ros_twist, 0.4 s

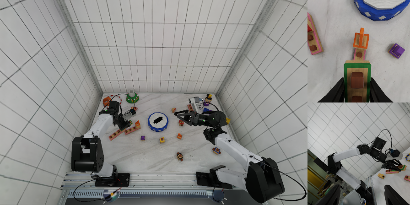R 243 -68 355, 11 98 16, 71 4 -71, 62. L 325 242 124, 31 -35 -89, -81 -59 -5, 31. Camera -129 61 893, 65 0 -76, 0 -100 0

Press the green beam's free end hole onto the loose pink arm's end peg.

right_twist: {linear: {x: 0.000, y: 0.000, z: 0.000}, angular: {x: 0.00, y: 0.00, z: 0.00}}
right_gripper: {position: 0.063}
left_twist: {linear: {x: -0.007, y: 0.050, z: -0.060}, angular: {x: 0.19, y: 0.16, z: -0.18}}
left_gripper: {position: 0.000}
